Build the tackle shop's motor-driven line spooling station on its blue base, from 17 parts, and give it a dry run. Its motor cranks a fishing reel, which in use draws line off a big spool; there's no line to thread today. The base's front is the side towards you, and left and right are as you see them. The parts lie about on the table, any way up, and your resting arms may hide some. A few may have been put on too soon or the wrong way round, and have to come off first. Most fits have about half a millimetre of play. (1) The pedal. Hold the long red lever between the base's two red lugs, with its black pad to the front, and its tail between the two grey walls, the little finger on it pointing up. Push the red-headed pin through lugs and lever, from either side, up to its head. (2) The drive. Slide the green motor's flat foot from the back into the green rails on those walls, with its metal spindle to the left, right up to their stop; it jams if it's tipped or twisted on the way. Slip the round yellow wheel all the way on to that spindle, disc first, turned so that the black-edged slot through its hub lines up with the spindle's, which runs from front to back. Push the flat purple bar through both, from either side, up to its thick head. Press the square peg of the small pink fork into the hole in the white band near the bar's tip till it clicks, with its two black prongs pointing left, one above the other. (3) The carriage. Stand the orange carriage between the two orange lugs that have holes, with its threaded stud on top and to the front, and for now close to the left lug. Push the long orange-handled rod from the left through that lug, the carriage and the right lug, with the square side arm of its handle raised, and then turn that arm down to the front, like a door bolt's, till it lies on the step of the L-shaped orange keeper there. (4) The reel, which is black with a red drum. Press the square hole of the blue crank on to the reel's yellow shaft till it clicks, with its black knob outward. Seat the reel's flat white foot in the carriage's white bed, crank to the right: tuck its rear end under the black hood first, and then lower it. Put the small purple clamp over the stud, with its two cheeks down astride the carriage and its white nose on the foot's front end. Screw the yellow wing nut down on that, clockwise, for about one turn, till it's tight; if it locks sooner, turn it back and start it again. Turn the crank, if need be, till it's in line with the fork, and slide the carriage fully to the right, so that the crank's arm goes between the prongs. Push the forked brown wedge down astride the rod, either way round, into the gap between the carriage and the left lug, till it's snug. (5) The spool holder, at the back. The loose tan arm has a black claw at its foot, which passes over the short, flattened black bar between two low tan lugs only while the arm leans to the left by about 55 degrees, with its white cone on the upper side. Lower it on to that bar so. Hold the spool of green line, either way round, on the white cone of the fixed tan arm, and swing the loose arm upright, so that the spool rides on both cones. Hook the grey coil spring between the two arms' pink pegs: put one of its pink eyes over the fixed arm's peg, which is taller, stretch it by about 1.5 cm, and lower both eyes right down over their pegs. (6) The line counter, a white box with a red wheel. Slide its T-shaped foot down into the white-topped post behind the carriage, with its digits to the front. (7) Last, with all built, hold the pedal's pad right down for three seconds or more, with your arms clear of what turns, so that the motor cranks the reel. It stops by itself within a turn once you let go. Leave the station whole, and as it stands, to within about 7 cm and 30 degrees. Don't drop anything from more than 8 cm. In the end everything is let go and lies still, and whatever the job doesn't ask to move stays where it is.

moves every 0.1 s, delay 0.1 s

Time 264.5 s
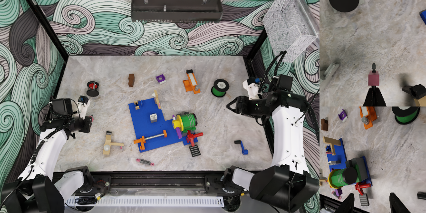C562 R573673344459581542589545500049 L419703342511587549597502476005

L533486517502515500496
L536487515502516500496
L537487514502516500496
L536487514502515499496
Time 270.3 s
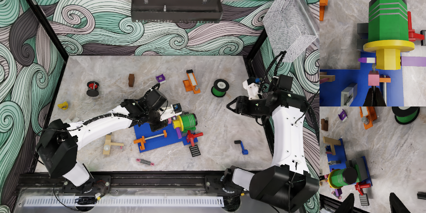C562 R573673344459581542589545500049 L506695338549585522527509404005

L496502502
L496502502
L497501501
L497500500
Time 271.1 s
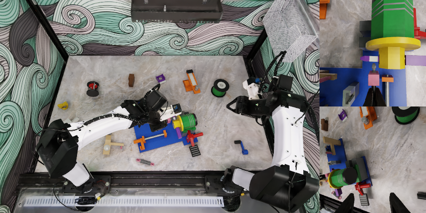C562 R573673344459581542589545500049 L506696339547585524528512405005

L500498499
L500498499
L500498499
L500498499
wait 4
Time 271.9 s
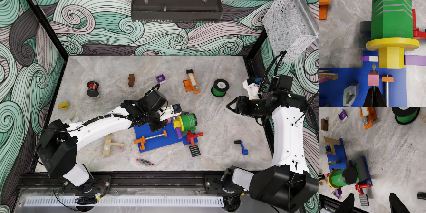C562 R573673344459581542589545500050 L505696339547585524527512405005

hold
L500500501
L500500502
L502500502
L504500501
L505499501
L505499502
L507499503
L508499504
L509498505
L509499505500500499496
L509501505
L510502505
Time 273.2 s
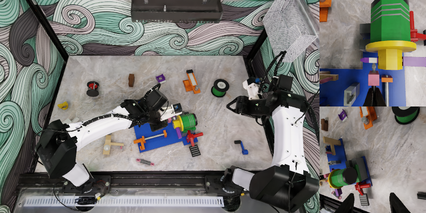C562 R573673344459581542589545500049 L506695339548585524527512405005

L510501505
L510501505
L510501505
L510501505
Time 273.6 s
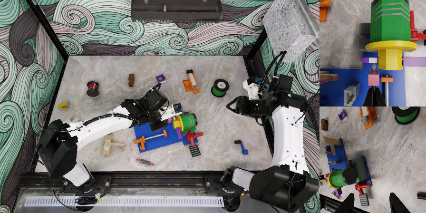C562 R573673344459581542589545500049 L506695339547585524527512404005

L510501505
L510500505
L507498503
L504497502
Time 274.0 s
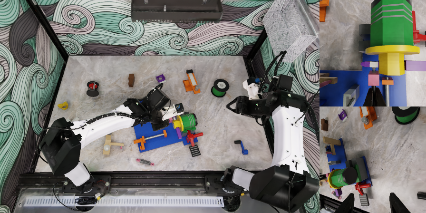C562 R573673344459581542589545500049 L508696340546585524527512404005

L504497502
L504497502
L504497502
L504497502
L503497502
L503497502
L503498501
L503497501
L503498501
L502498501
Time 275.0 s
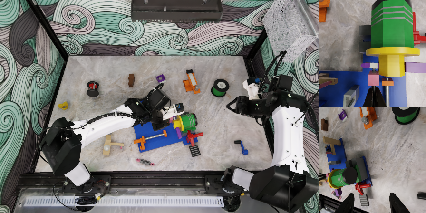C562 R573673344459581542589545500049 L509696340547585524527512404005

hold
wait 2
L507495503502501497496
L514491505503501495496
L520485507504502493496
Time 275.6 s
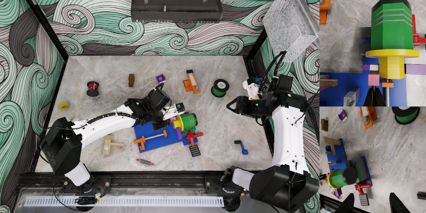C562 R573673344459581542589545500050 L509696340548585524527512404005

L523480508505502490496
L526476509507503488496
L531471510508504485496
L534468510509504484496
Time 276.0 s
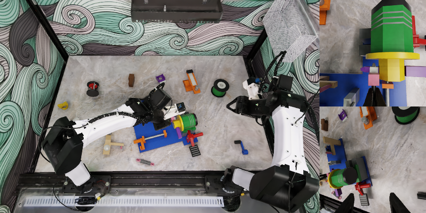C562 R573673344459581542589545500050 L510696340547585524527512404005

L537464511510504482496
L539462512510505481496
L541459512511505480496
L541459512511505480496
L541460512511505480496
L540460512511505480496
L540460512511505480496
L540460512511505480496
L540460512511505480496
L540460512511505480496
L540460512511505480496
L540460512511505480496
L540460512511505480496
L535466510509505482496
L529473508508504485496
L522479506506503489496
L516485505504502492496
L512489504503501494496
L510490503503501495496
L507493502502501496496
L504496501501501497496
L502497501501500499496
L500499500500500500496
L499500500
L497502499500500501496
L495504498499499502496
L494505498
L494504498
L494505498
L494505498
L494504498
L494504498
L494505498
L495504498
L495504497
L495504497
L495504498
L495503498
L496503498
L496502498
